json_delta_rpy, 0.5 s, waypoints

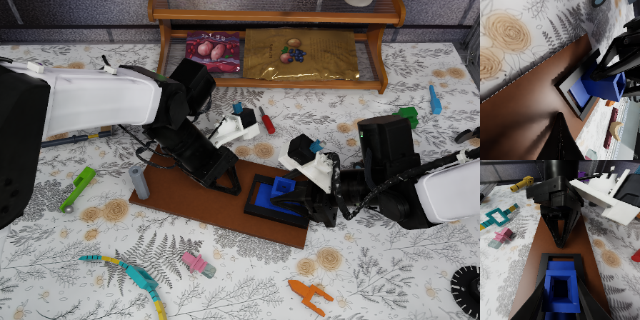R 302 -77 46, 24 84 -48, 96 -28 0, 34. L 323 2 25, -19 -59 -78, -68 -50 54, 0. Camera -30 4 590, 59 -2 -81, -2 -100 1

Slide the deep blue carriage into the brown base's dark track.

{"right": {"position": {"x": 5.3, "y": 13.5, "z": 5.6}, "rotation": {"roll": 0.9, "pitch": -1.9, "yaw": 0.4}, "grip": 0.32}, "left": {"position": {"x": -1.7, "y": 6.5, "z": -12.6}, "rotation": {"roll": 3.0, "pitch": 0.4, "yaw": 0.5}}}
